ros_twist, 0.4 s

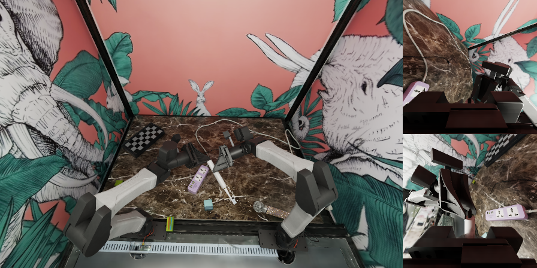R 223 1 187, -26 89 -37, 53 -18 -83, 21. L 262 46 207, 56 -78 -28, -12 -41 91, 30. Camera -134 48 852, 65 4 -76, 7 -100 1

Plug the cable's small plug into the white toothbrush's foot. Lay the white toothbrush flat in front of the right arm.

right_twist: {linear: {x: 0.002, y: -0.004, z: -0.003}, angular: {x: -0.03, y: -0.01, z: -0.01}}
right_gripper: {position: 0.000}
left_twist: {linear: {x: 0.001, y: 0.062, z: -0.003}, angular: {x: 0.08, y: 0.21, z: -0.14}}
left_gripper: {position: 0.031}
